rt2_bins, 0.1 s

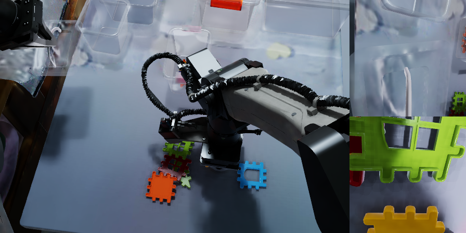R 319 -46 13, 1 0 -100, 99 -15 1, 60. L 463 266 173, 22 -40 -89, -2 -91 41, 5. Camera 22 6 726, 46 5 -88, 3 -100 -4

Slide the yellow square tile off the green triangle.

0 126 130 136 128 128 124 95 128 128 128 128 128 128 255
